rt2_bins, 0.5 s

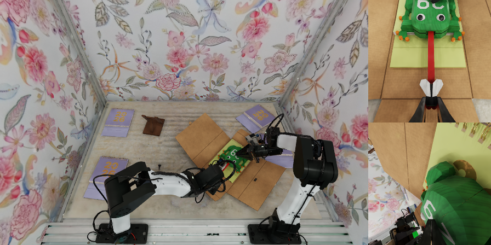R 343 -212 57, 16 83 -53, -21 -50 -84, 0. L 218 -83 51, 48 -49 -73, -69 -72 2, 13. Camera -136 65 878, 64 -1 -77, 0 -100 1

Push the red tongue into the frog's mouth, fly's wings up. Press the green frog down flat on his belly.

0 128 128 128 128 128 128 255 136 120 129 125 127 128 255
